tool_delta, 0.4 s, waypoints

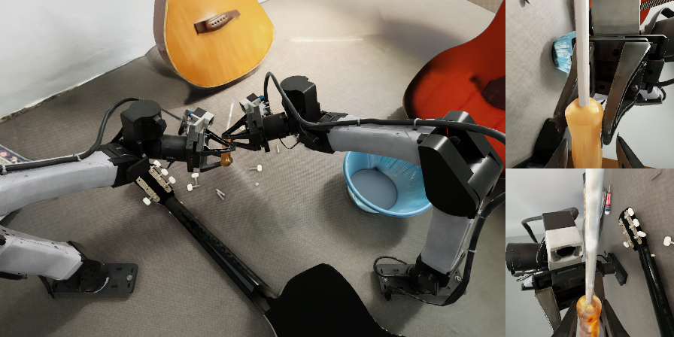R -66 515 372, -97 19 -14, 20 98 -2, 22. L -64 511 327, 98 19 -1, 19 -98 2, 44. Camera 734, -1 87 49, 100 2 0

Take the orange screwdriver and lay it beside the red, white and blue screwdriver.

R500498499500500499478 L501498500500500500456
